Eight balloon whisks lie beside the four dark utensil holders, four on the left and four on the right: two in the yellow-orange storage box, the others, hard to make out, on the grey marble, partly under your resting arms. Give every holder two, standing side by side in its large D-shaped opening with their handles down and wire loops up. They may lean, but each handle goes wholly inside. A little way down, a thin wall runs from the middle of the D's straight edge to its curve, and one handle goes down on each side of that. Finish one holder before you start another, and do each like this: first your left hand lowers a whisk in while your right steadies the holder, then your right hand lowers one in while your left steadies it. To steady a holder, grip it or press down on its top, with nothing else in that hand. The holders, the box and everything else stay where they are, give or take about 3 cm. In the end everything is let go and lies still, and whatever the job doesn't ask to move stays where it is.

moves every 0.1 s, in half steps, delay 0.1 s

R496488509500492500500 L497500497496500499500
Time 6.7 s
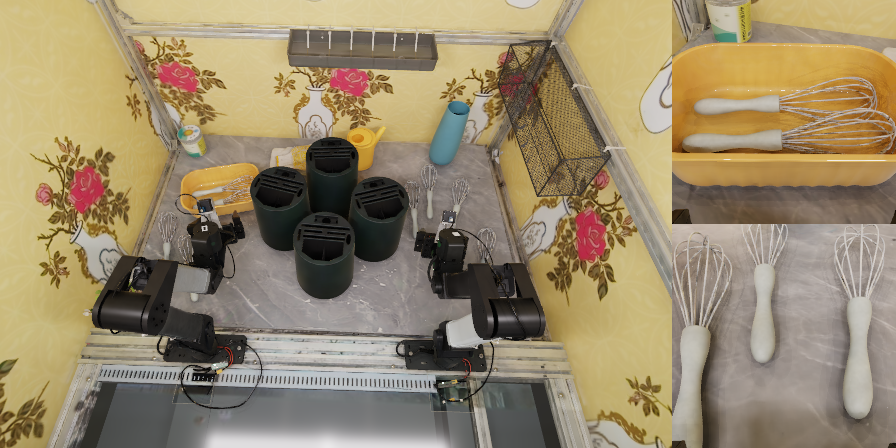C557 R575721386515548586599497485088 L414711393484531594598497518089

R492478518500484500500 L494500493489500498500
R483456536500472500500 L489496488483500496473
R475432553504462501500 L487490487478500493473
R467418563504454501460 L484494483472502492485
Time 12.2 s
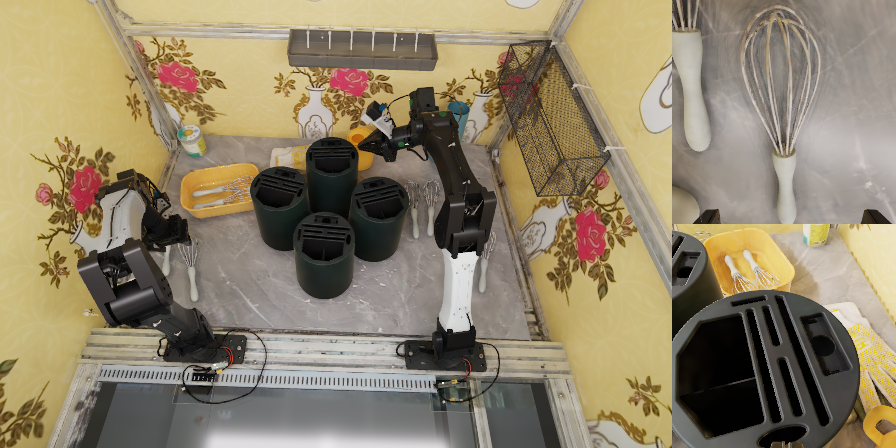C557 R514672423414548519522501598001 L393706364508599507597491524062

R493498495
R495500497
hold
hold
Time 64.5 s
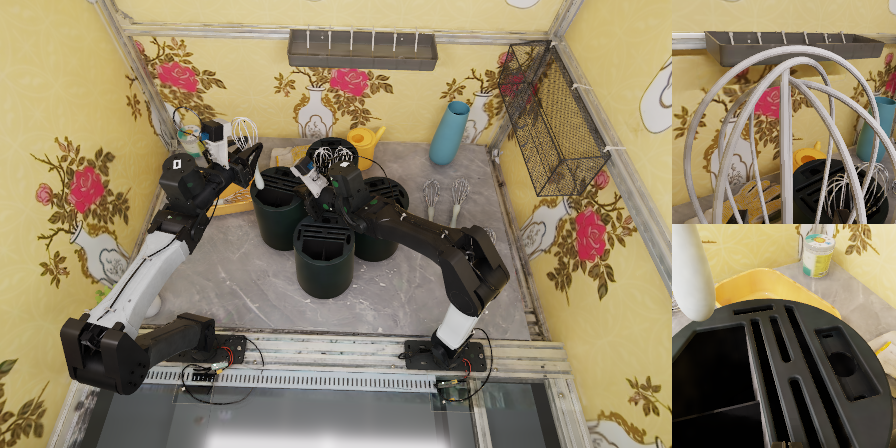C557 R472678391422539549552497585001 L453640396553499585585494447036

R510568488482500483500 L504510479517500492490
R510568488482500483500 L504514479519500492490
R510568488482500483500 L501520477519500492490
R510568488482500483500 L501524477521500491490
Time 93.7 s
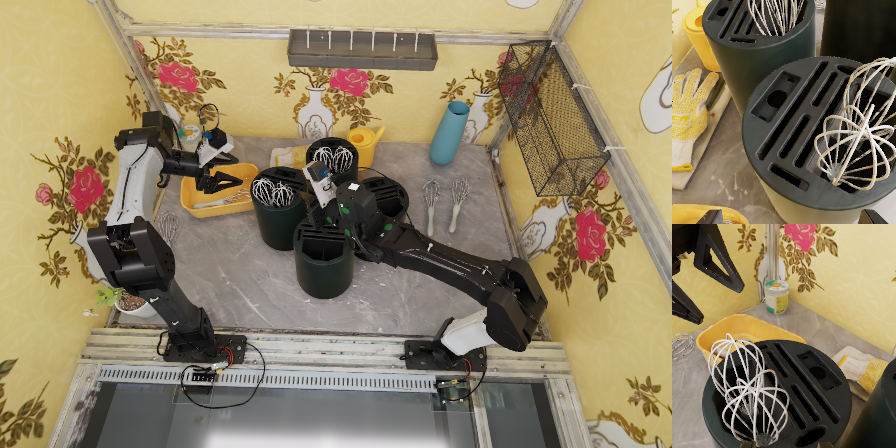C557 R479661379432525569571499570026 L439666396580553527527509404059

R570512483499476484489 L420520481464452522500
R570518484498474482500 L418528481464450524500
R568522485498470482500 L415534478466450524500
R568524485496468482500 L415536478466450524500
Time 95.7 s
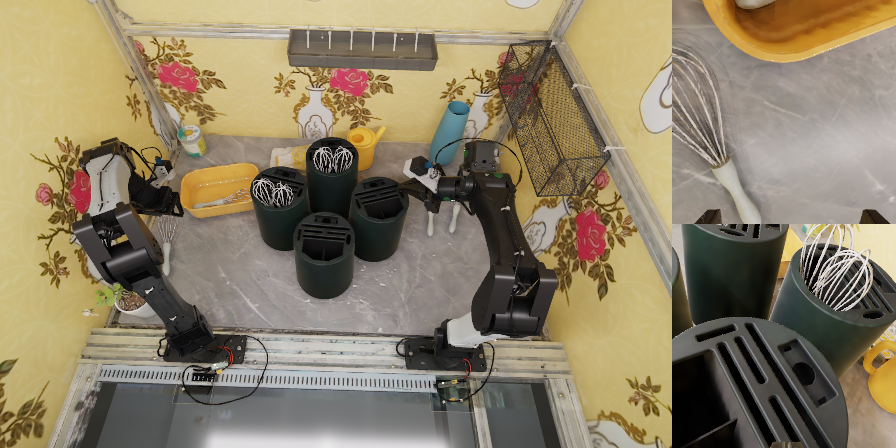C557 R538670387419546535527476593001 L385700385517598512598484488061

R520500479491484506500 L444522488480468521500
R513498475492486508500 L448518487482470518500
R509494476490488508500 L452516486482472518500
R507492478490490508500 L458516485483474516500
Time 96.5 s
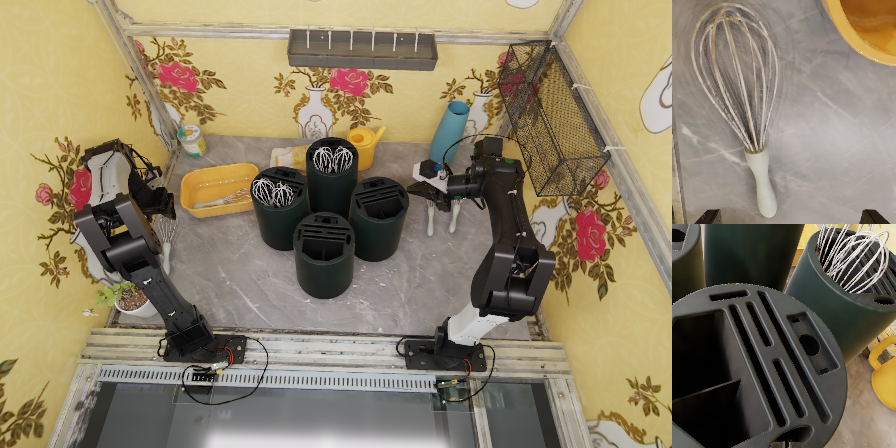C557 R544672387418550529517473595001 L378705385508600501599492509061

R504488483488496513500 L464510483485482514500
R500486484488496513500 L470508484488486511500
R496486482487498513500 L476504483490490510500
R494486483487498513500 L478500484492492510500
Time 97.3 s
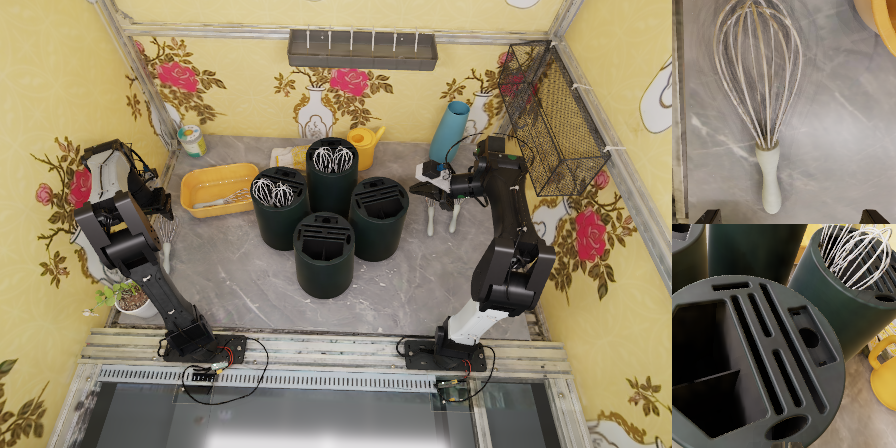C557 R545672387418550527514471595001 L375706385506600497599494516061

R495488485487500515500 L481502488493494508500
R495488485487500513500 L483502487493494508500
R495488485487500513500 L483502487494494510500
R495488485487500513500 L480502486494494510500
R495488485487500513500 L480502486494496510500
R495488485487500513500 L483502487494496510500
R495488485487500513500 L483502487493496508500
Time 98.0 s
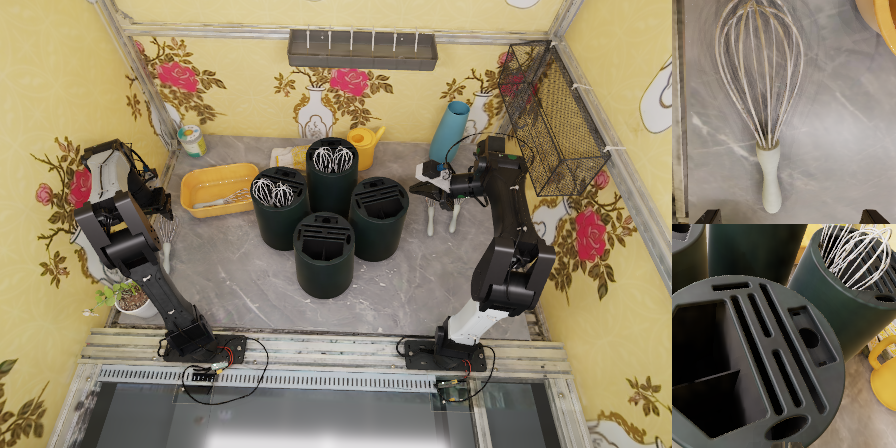C557 R545672387418550527514472595001 L375706385506600497599495516061

R495488487488500513500 L483502487495496507500
R495492489490500510500 L483502487495496507500
R496494491493500508500 L481502488494496510500
R496498493495500505500 L480502486494496510500
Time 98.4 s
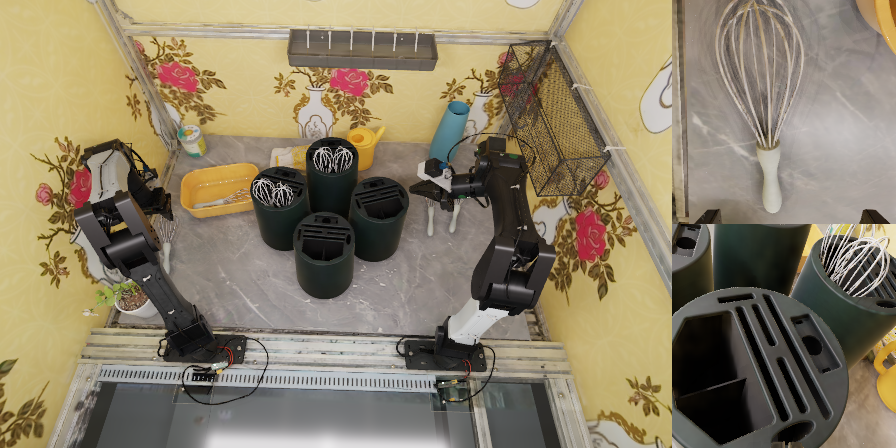C557 R545671386416548526515475596001 L375706385506600497599495516061

R499498494495500503500 L480502486494496510500
R499500494 L481502488494496510500
R499500494 L483502487493496508500
R499500494 L483502487495496507500
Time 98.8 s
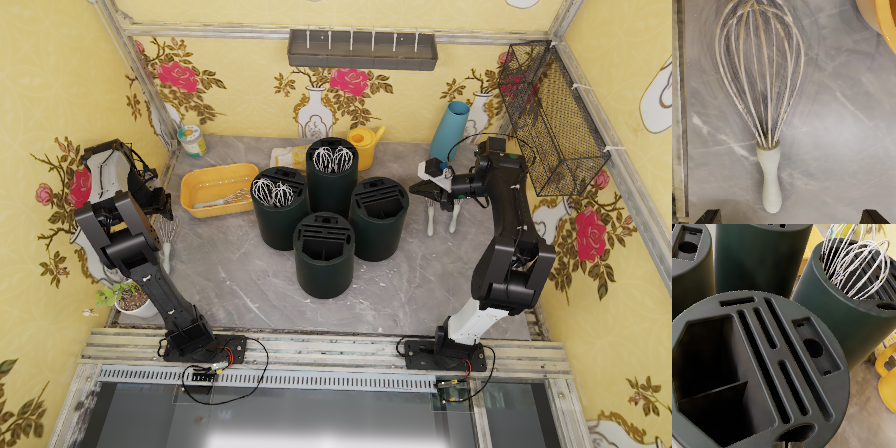C557 R545670386415547526515476596001 L375706385506600497599495516061

R499500494 L483502487495496507500
R499500494 L481502488494496510500
R499500494 L480502486494496510500
R499500494 L478518493490496510500
R499500496 L475536499486496509500
L471558508484496510500
L470574515482496510500
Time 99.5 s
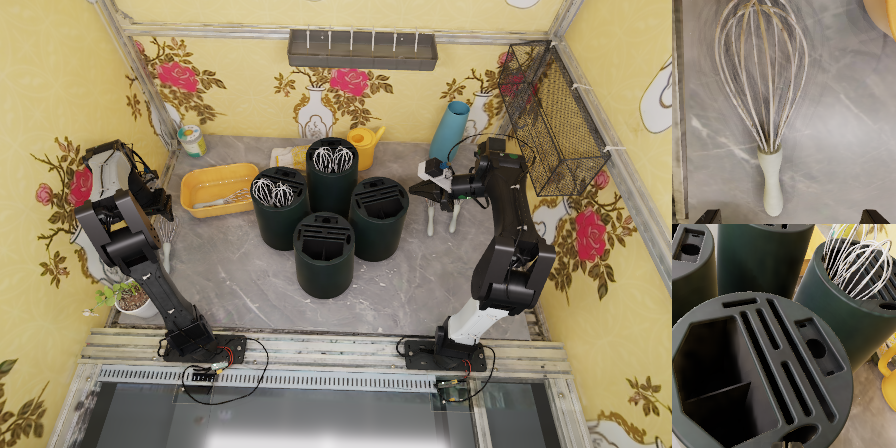C557 R544670385415547525516477596001 L375709385506600494598495517061

L472578514488496511500
L474578514495496513500
L477570517499498513500
L479568517497498513500
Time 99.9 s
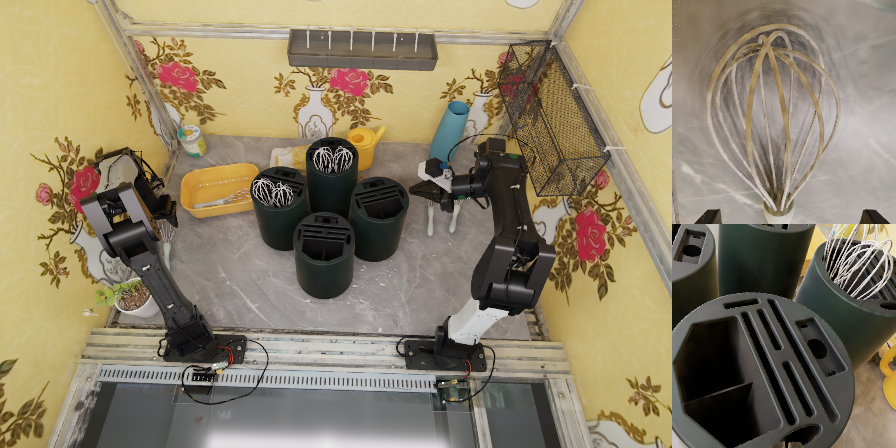C557 R544670385415547525516478596001 L373721388507599489598495518061

L480558521496498511500
L482548518496498511500
L483532514496498511500
L480520513498496511500
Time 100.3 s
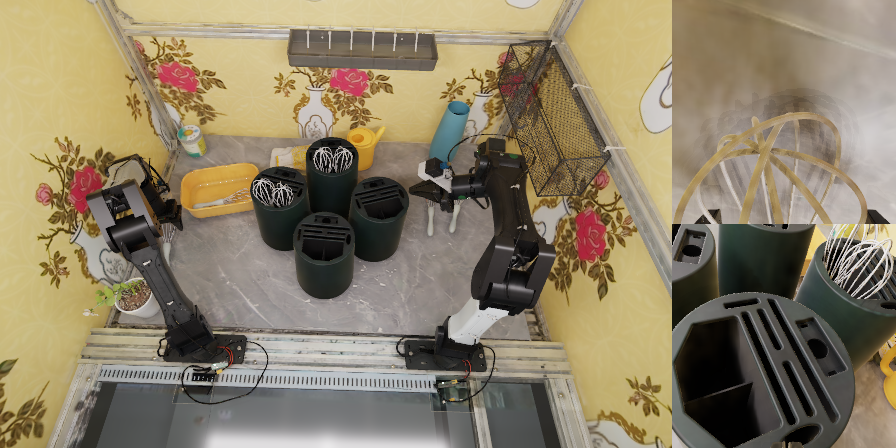C557 R544671385415547525516478596001 L372730390507599488598495517061

L481514508498496511500
L484516501498498511500
L485514497496498511460
L487512495496498509460
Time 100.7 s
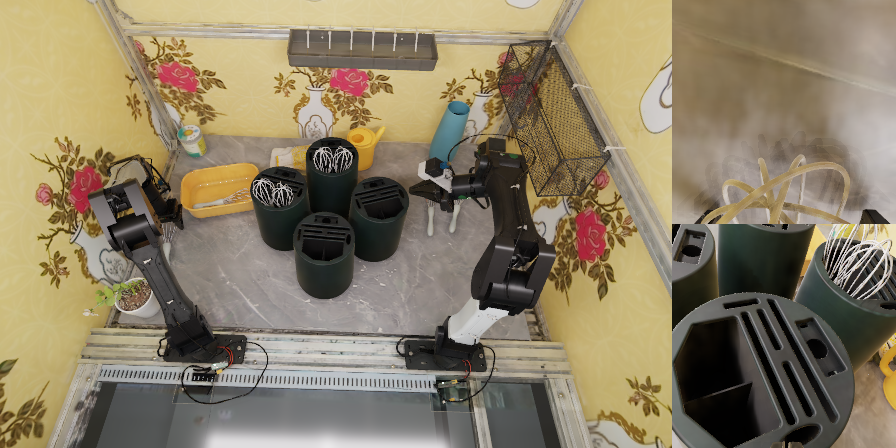C557 R544670385415547525516478596001 L371732393506599489598496518061

L490512490494498510460
L490512490494498510460
L490512490494498510460
L490512490494498510490
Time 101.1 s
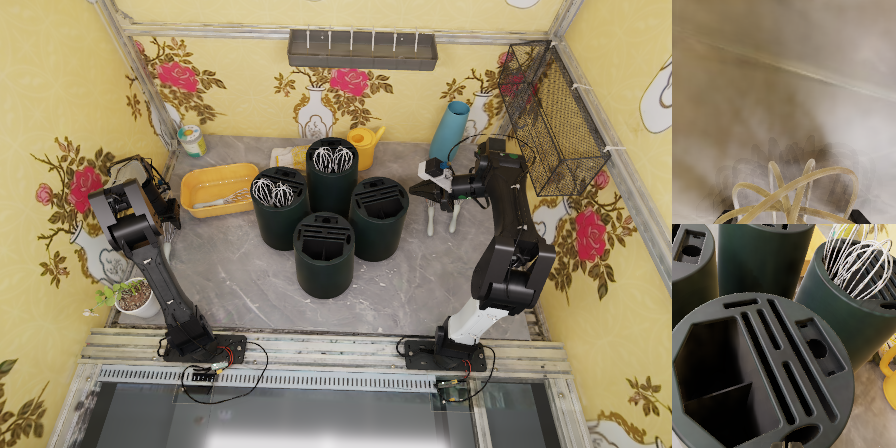C557 R544670385415547525516478596001 L371732393505599490598496518046

L490492490496498509490
L490472490497498507490
L490442492502498508490
L492414492506498507490
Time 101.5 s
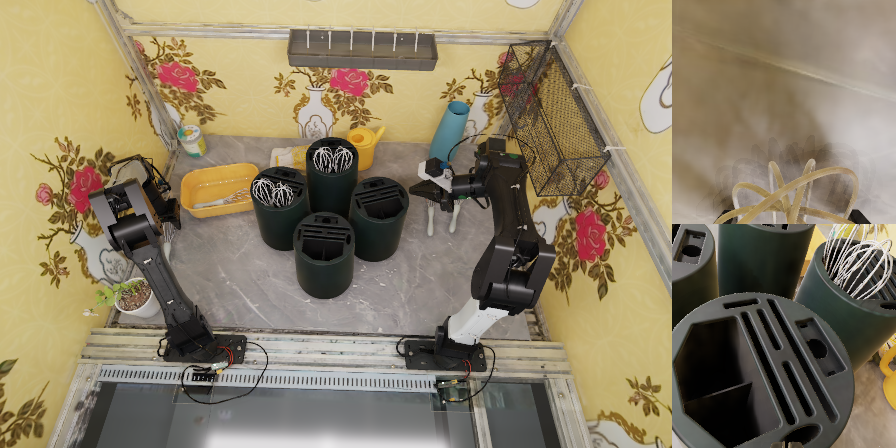C557 R544670385415547525516478596001 L371732393505599489598497518046

L492414493508498508490
L498398502514498507490
L504394507513498505490
L509388514515498503490
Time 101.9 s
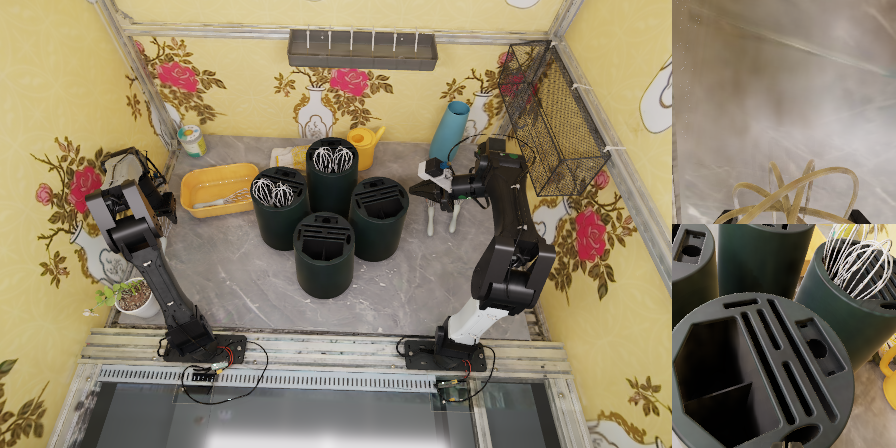C557 R544670385415547525516478596001 L371722394503600492598498518046

L527388512516498500490
L545392509518500498490
L556394504518500496490
L541416501514498497490
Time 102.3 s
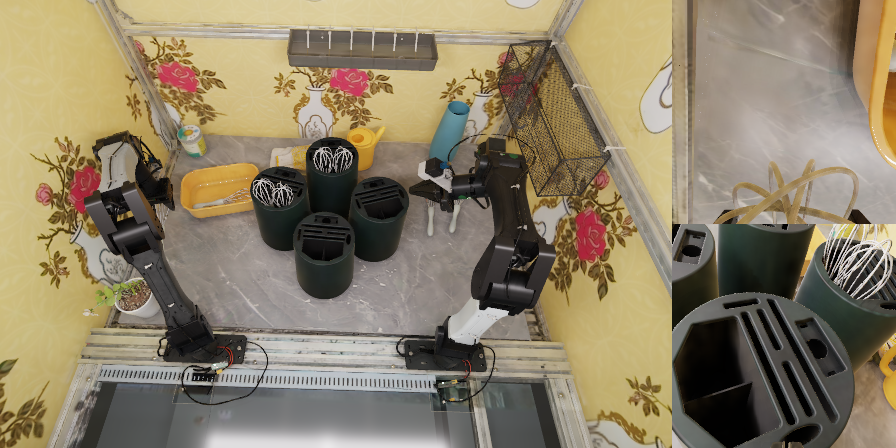C557 R544670385415547525516478596001 L375710397504600500599496517046

L543420499514498497490
L549420491516500497490
L559412491518502496490
L550418493518502498490
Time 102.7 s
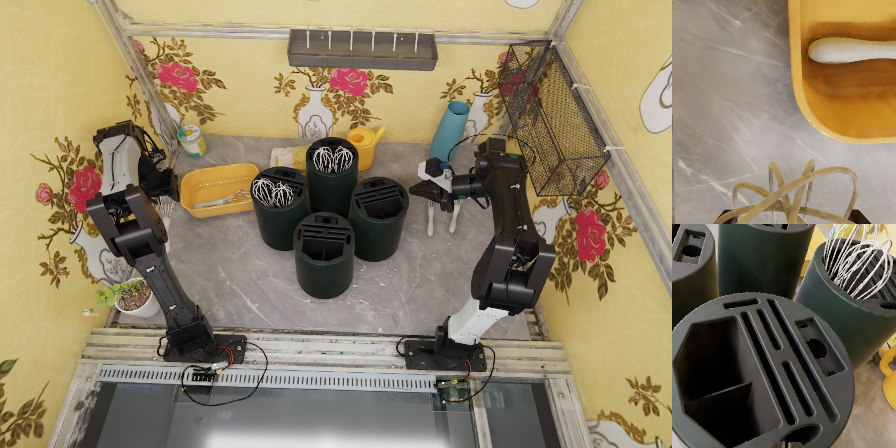C557 R544670385415547525516478596001 L382701398506600505599493515046

L553422488518502498490
L554426486520502496490
L564420482521504495490
L553434482518502496490
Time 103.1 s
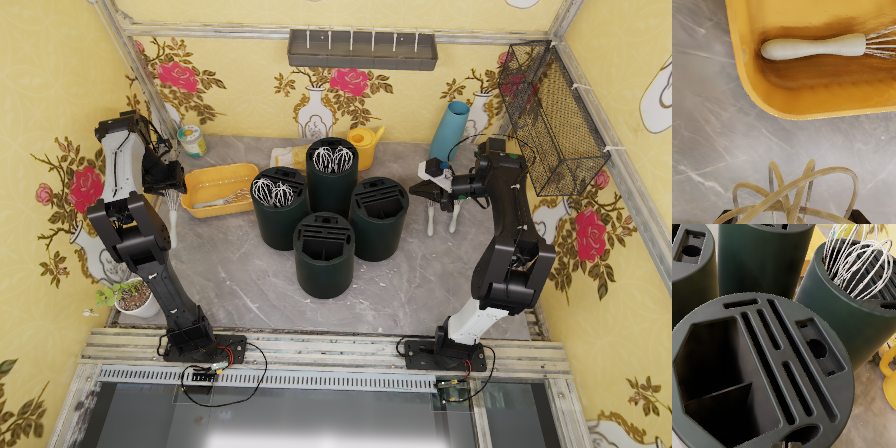C557 R544670385415547525516478596001 L390691398508599513599490511046

R498502500 L554436478518502496490
R496504501 L556442477517504494490
R494508501 L566438473517506494490
R494508501 L553444478518504496490
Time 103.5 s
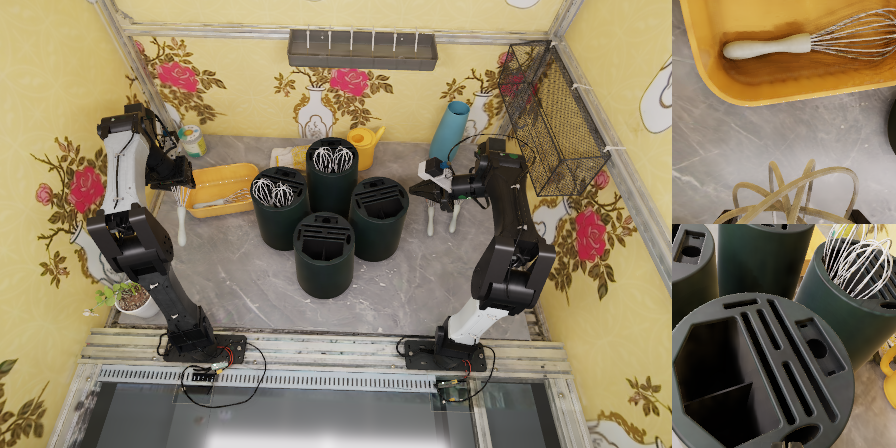C557 R544670385415547525516478596001 L400682396511597520599487506046

R494512501 L554440478518504496490
R494514499 L556442475519504494490
R491518498 L564436474521508493490
R491516498 L552446476517506494490
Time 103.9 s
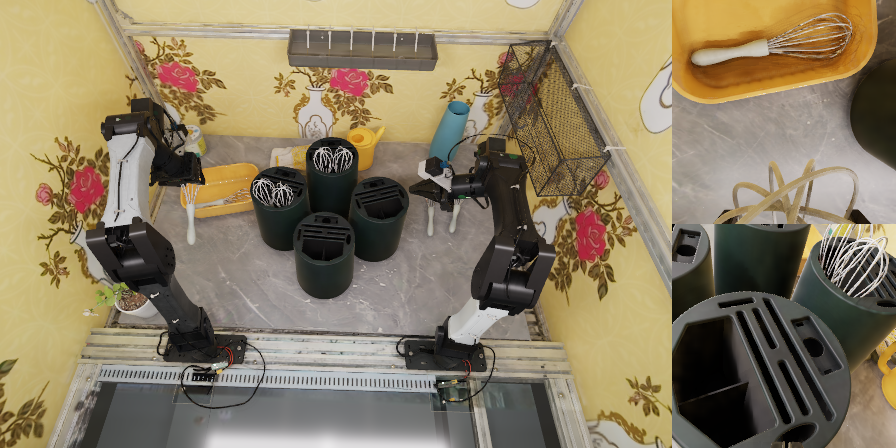C557 R545671386415546525517478596001 L408676394514595526599485501046

R489514496 L550442477519506494490
R489514496 L554442476521506493490
R489516496 L564434476523508493490
R490512494 L551440479521506495490
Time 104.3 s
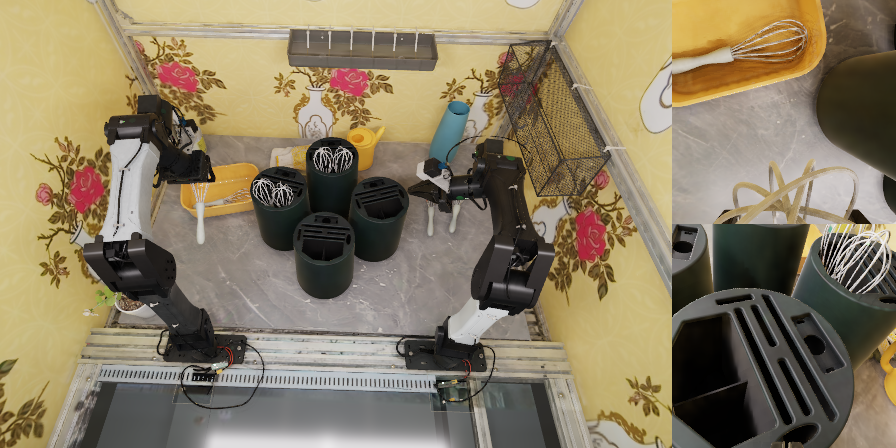C557 R544672386415546525517479596001 L417669391519593532598482495046

R491512496 L549440479523504495490
R490512494 L551436483525504494490
R490514494 L563428480529508494490
R490510494 L548434485527506494490
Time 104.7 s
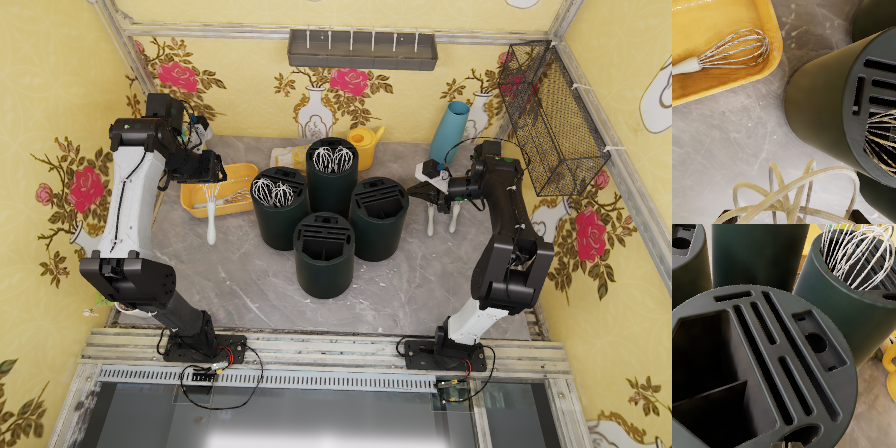C557 R544674387415546525517480596001 L428661387524589538597480486046

R490510494 L545430490529504494490
R490510494 L550428493531504493490
R492512492 L563422490535506492490
R492510493 L546430494531504493490
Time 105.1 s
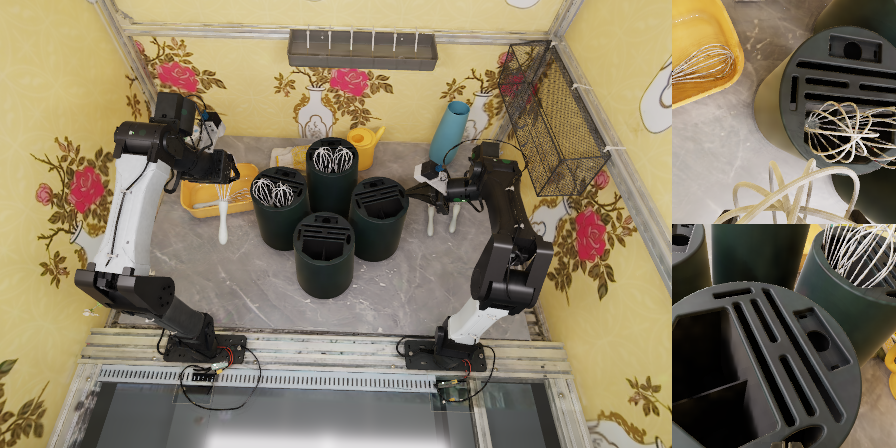C557 R543675387415546525517480596001 L436656384528586542595478480046

R492510493 L542426497533500493490
R492510493 L547426500536500494490
R492512492 L559422497539502493490
R492510492 L545430500535500492490
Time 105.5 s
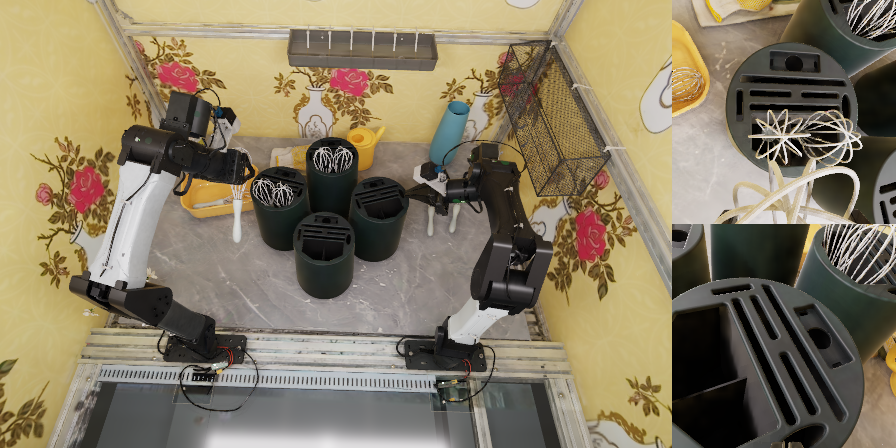C557 R543676387415546525517480596001 L449649380535581548593478469046

R492508492 L540426504537498490490
R492508492 L546424506539498489490
R494510491 L561420505543500489490
R494510491 L548424506539500489490
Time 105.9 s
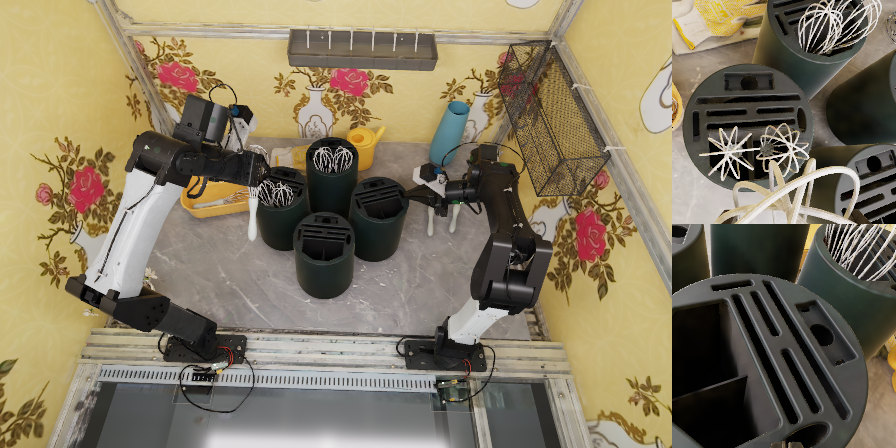C557 R543677387415546525517480596001 L457644379539576552591479463046

R494508491 L546424512540496487490
R494510491 L550424514540496487490
R494512491 L564420512544498484490
R494512491 L550428512538496486490
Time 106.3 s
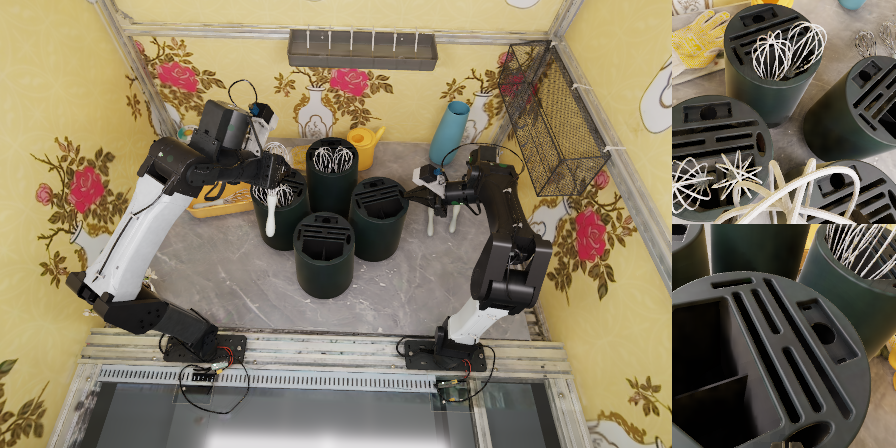C557 R543678387415545525517480596001 L470639376545568558587481454046

R496514491 L549434520537494484490
R496518491 L556440522537494484490
R496520491501500494500 L575442522539498483490
R498522490501500494500 L559450524533496484490
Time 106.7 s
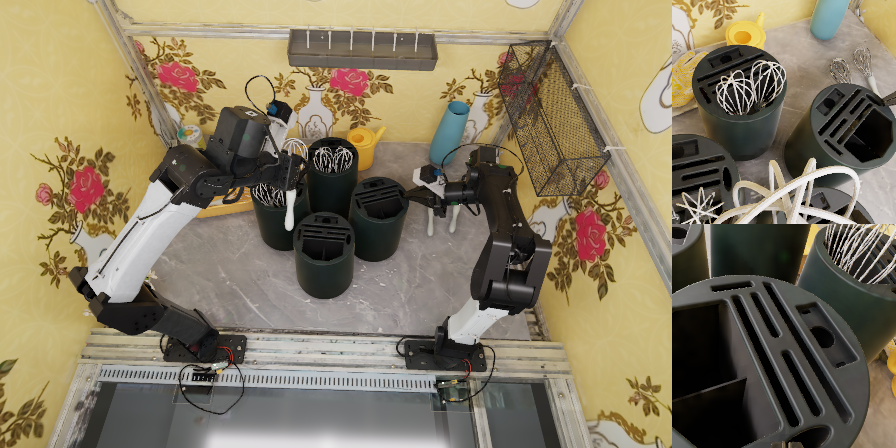C557 R543678387414544525517479596001 L479634375550559563584484448046

R498524490498500492500 L559452528533494484490
R498526490498500492500 L565452527535494484490
R499530488498500490500 L581450523537498484490
R499530488498500490500 L562454523531498485490
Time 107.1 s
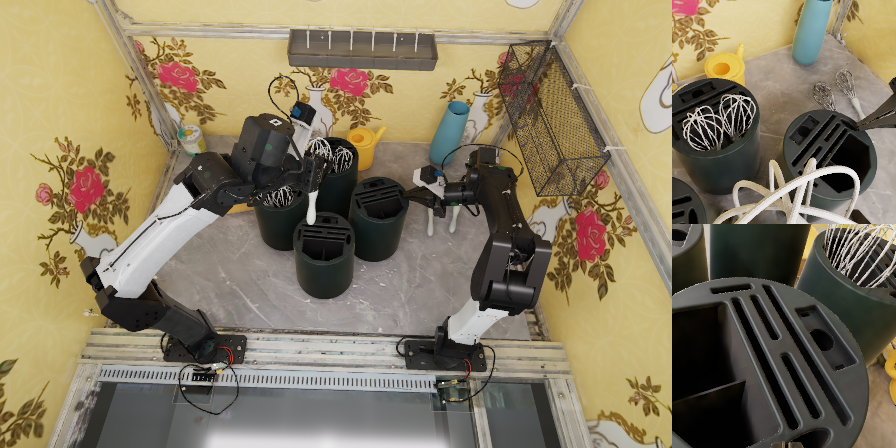C557 R542678387413542526518478596001 L493632375556550567581487442046

R500534490495500489500 L561454525533496484490
R500536490495500489500 L563454525535496482490
R502540489495500489500 L578454520537498482490
R502544489494500489500 L584462520537500482490
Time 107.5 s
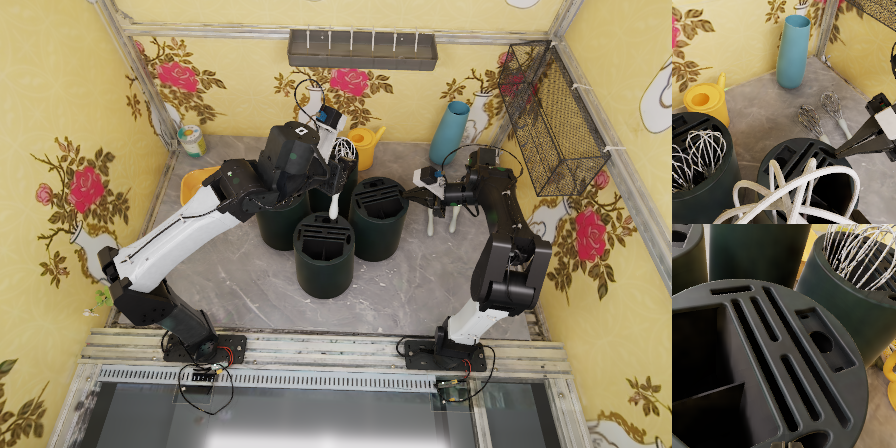C557 R542678387413541526517477596001 L505631376560541569578491438046

R502546489493502487500 L577466522535498482490
R502548489495502485500 L564466521533496482490
R504548489493502485500 L535456519527494482490
R504550489492502483500 L524458517525494482490
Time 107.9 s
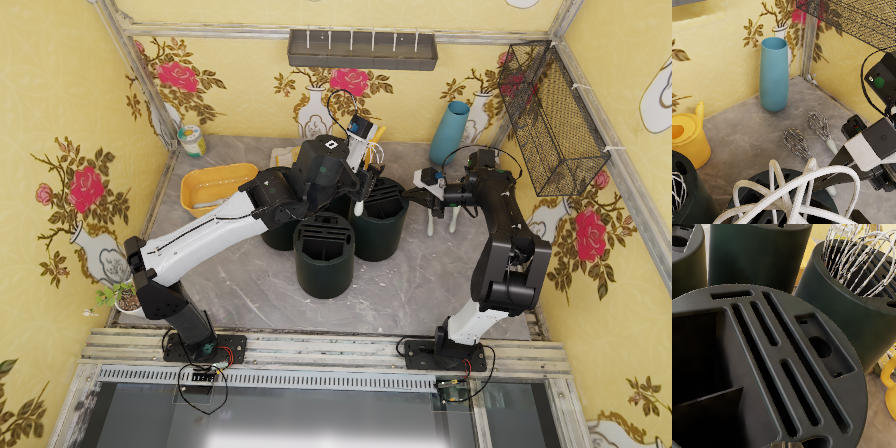C557 R542678387412539526517475595001 L518633377563534570575495434046

R504552489490502484500 L518464517521494483490
R506554489490502484500 L521474514519494484490
R506554489488502484500 L523480513517494486490
R506556489488502482500 L517480513516494488490
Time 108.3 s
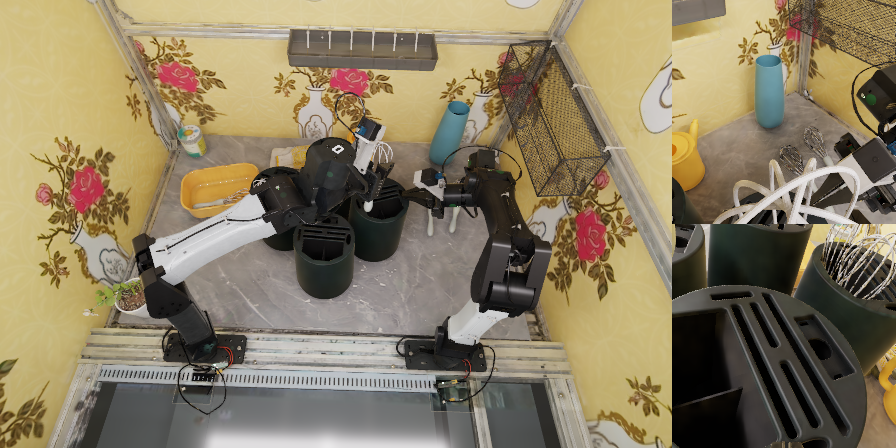C557 R541678387411538527517474595001 L523633377565527571574497433046

R506556489488502482500 L507478513514494489490
R506556489488502482500 L498480511513492487490
R506556489488502482500 L494482510512492487490
R506556489488502482500 L492484508512492489490
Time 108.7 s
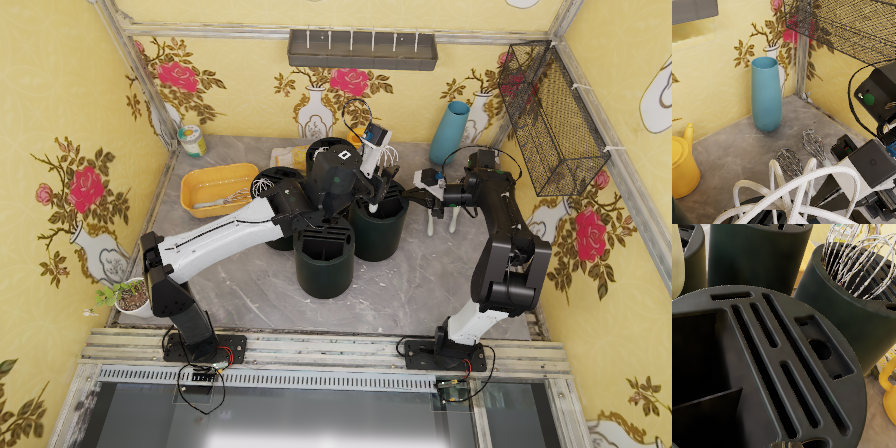C557 R541678387411538527517474595001 L526636378565526571574498433046

R506556489488502482500 L490470508512494487490
R506556489488502482500 L489462506511494485490
R506556489488502482500 L487456507511494485490
R506556489488502482500 L487454505511494485490
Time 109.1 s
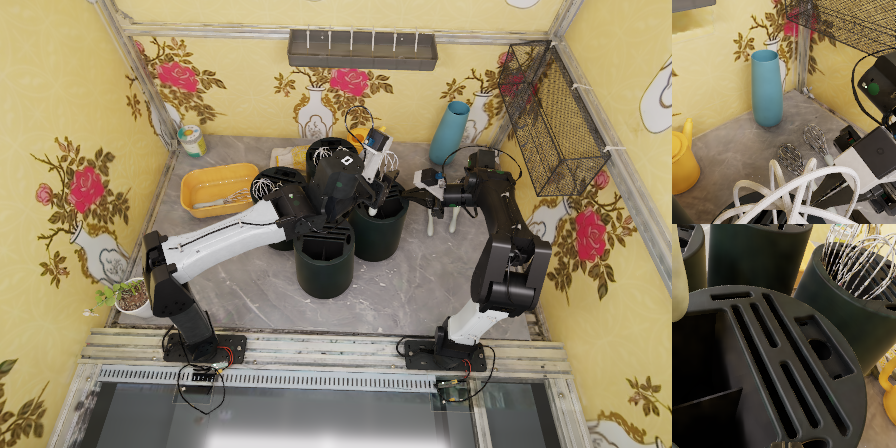C557 R541678387411538527517474595001 L526639378565526571574499433046

R506556489488502482500 L487456505512494487490
R506556489488502482500 L487458505512494487490
R506556489488502482500 L487458505512494487490
R506556489488502482500 L487458505510494488490
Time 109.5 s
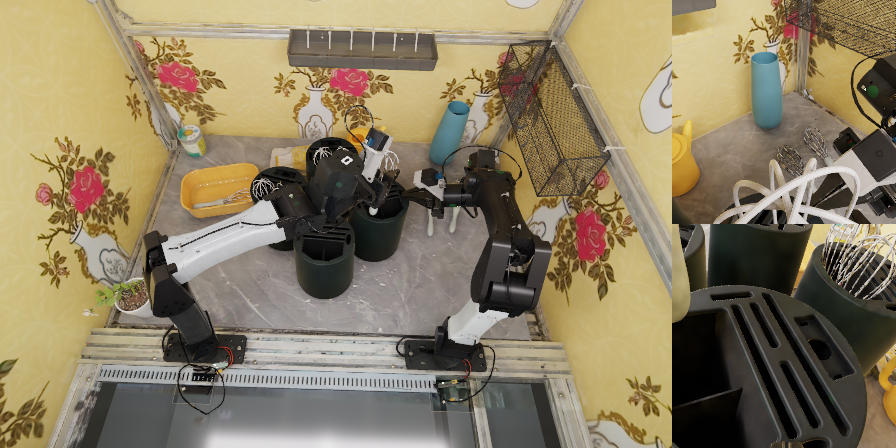C557 R541678387411538527517474595001 L526639378565526571574499433046

R506556489488502482500 L485458505510494488490
R506556489488502482500 L485456505510494488490
R506556489488502482500 L485458505510494488490
R506556489488502482500 L485456505510494488490
R506556489488502482500 L485456505510494488490
R506556489488502482500 L485456505510494488490
R506556489488502482500 L485456505510494488490
R506556489488502482500 L485456505510494488490
R506556489488502482500 L485458505510494488490
R506556489488502482500 L486464503508494490490
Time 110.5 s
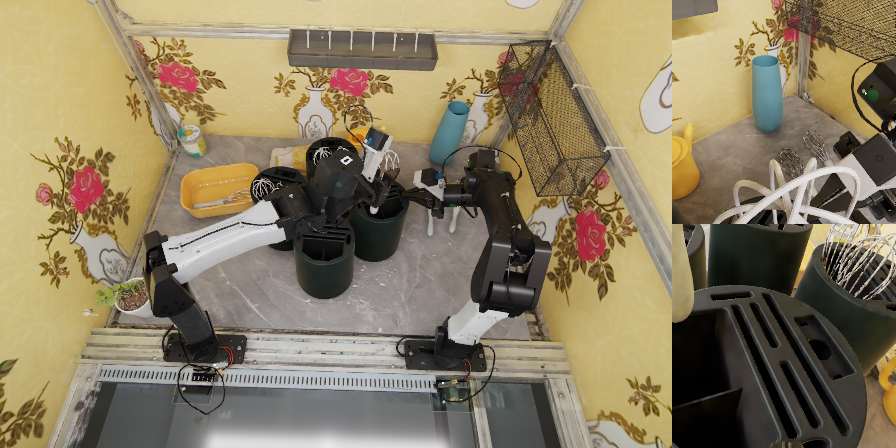C557 R541678387411538527517474595001 L526638379565525572574499433046

R506556489488502482500 L488474501507496492490
R506556489488502482500 L492486502503498495490
R506556489488502482500 L494494501
R506556489488502482500 L494494501
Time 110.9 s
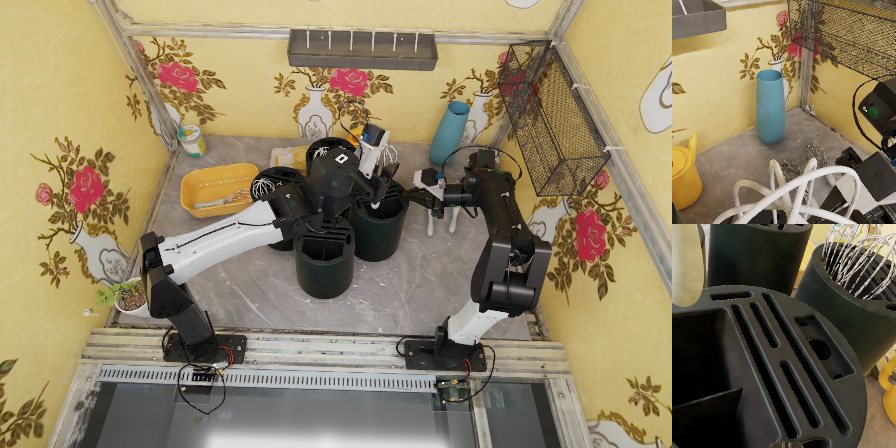C557 R541678387411538527517474595001 L525634379565520574575498434046

R506556489488502482500 L496494499
R506556489488502482500 L496494499
R506556489488502482500 L496494499
R506556489488502482500 L494494501
R506556489488502482500 L495494505
R506556489488502482500 L498496509
R506556489488502482500 L499502506
R506556489488502482500 L499508506
R506556489488502482500 L501526506
R506556489488502482500 L499540504
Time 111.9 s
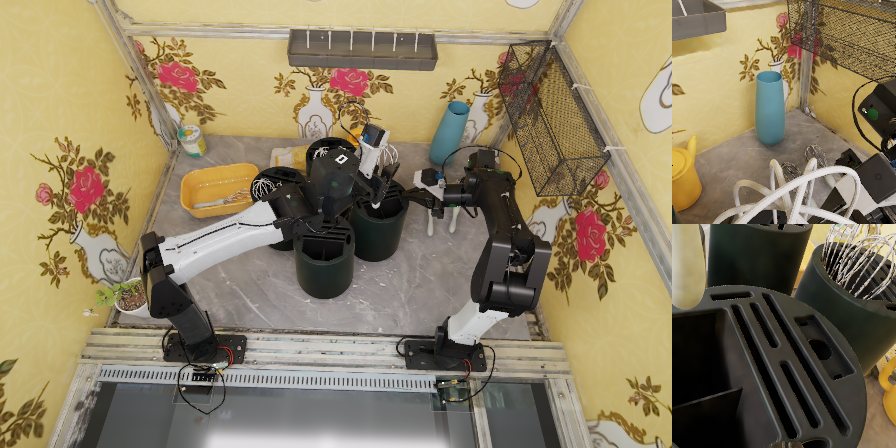C557 R541678387411538527517474595001 L526635379565519574575497434046

R506556489488502482500 L499548504
R506556489488502482500 L498546502
R506556489488502482500 L498548502505500493490
R506556489488502482500 L500550502505500493490
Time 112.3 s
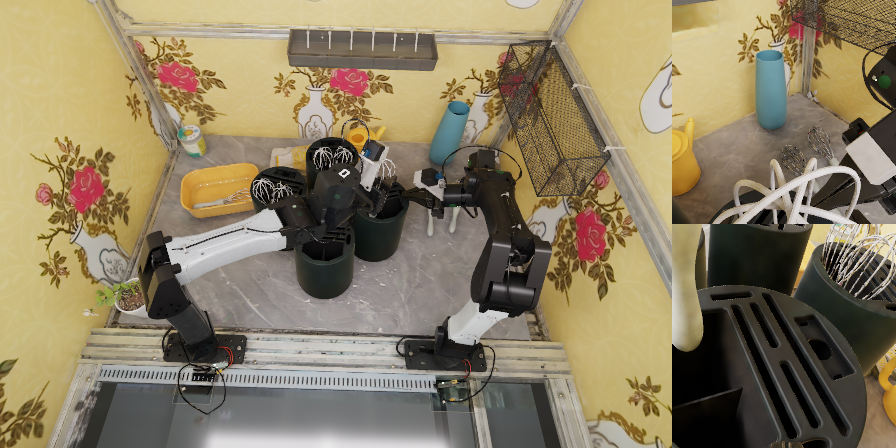C557 R541678387411538527517474595001 L526645379564522573575499434046

R506556489488502482500 L500556500505500493490
R506556489488502482500 L502558500504500491490
R506556489488502482500 L502544500506500490490
R506556489488502482500 L504546501506500490490
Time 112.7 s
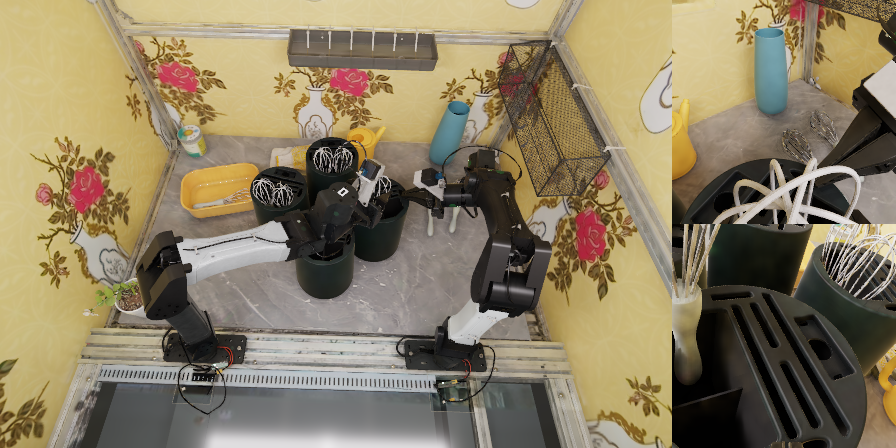C557 R541678387411538527517474595001 L525660379564523573575499434046

R506556489488502482500 L506550501506498490490
R506556489488502482500 L507542503505498493490
R506556489488502482500 L507548505
R506556489488502482500 L509550502
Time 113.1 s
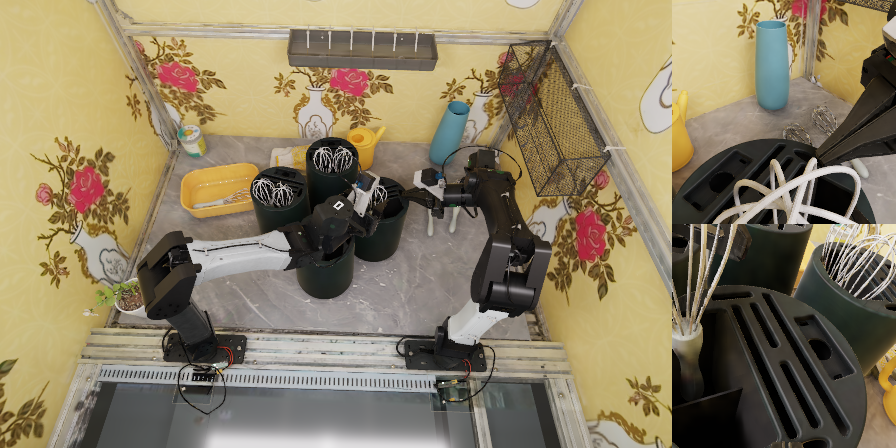C557 R541678387411538527517474595001 L524667379564520574576498435046

R506556489488502482500 L508548500
R506556489488502482500 L508542500
R506556489488502482500 L508528500500500500514
R506556489488502482500 L508526498
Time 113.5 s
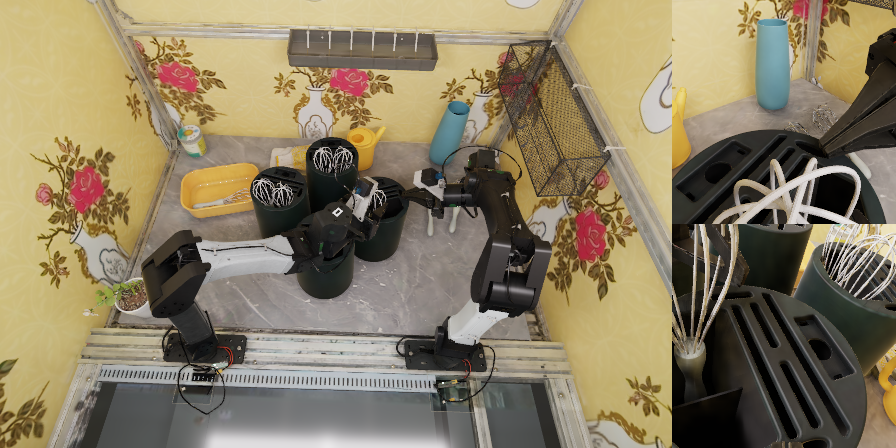C557 R541678387411538527517474595001 L524670379564517575576497435046

R506556489488502482500 L508524498
R506556489488502482500 L508528498497500505491
R506556489488502482500 L506532501495500507490
R506556489488502482500 L506532499495500507494
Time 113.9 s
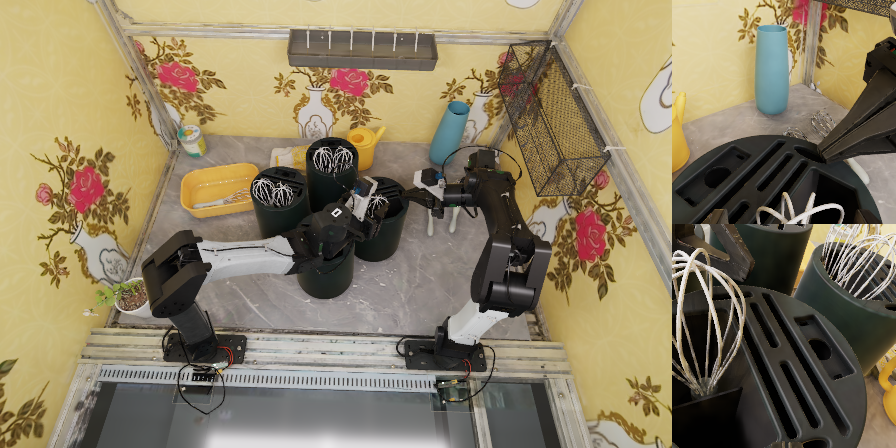C557 R541678387411538527517474595001 L525669379565515575576496435052

R506556489488502482500 L506532501495500507500
R506556489488502482500 L506532501495500507500
R506556489488502482500 L506532501495500507500
R506556489488502482500 L506532501495500507516
R506556489488502482500 L506532501495500507516
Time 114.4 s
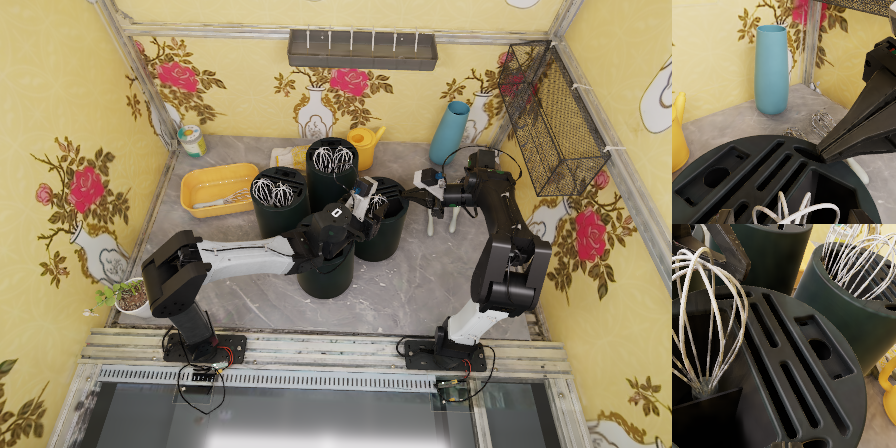C557 R541678387411538527517474595001 L525670379565516575576496435053

R506556489488502482500 L506528499497500507509
R506556489488502482500 L504520499
R506556489488502482500 L502510498
R506556489488502482500 L500506498
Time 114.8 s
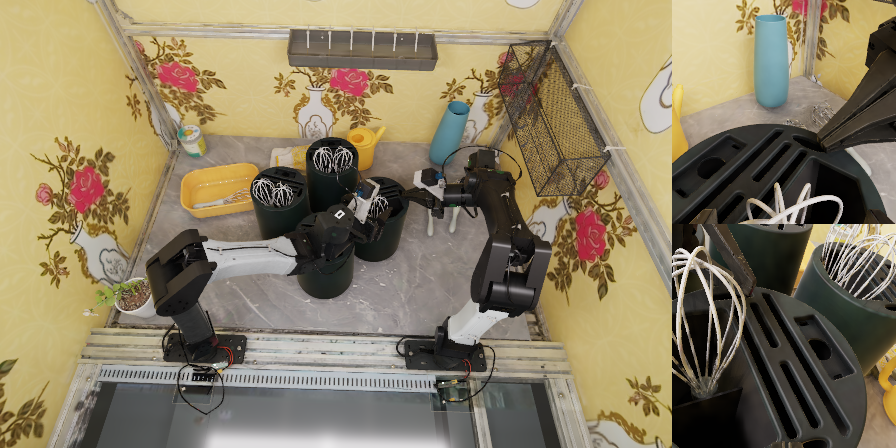C557 R541678387411538527517474595001 L525673379564518575576497435064

R506532489488502482500 L495496495
R506510489488502482500 L492486492
R513480487488502482500 L481468478
R519450485491502486500 L469444464
R525442490489508488500 L460428460500502498500
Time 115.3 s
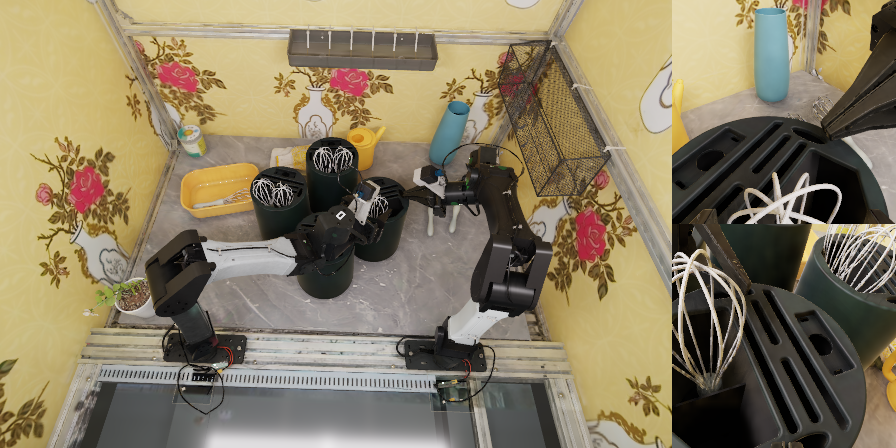C557 R542677387413542526517477596001 L525674378564520574576498435064

R526452490483514489500 L455430463500504498500
R531478493475522487540 L457454473497506503500
R533490499468530487540 L460476478496508509500
R537502508464538485540 L466490485494512511460
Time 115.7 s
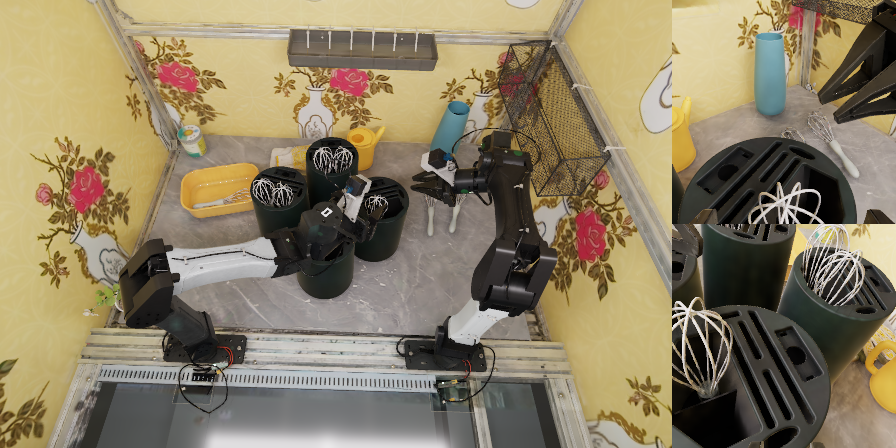C557 R546666388416546529523480595030 L519661373565517574575497434064

R538508514464542483522 L468494487494516511460
R541514520465546481512 L470496492494518511460
R544520523465548481500 L471498496494520511479
R548526530469550480500 L475502497494522511491
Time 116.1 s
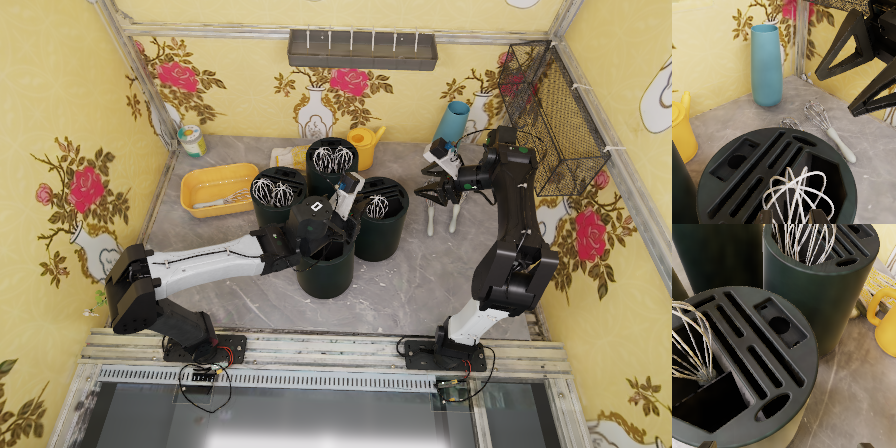C557 R550667389425557533539498592061 L515660372568522570572499430008

R549530534471550478500 L477504497494524511500
R550538540471550478500 L479502498494526510500
R551544544471550478500 L481500498494528510500
R554556550471550480500 L485498499496528509500
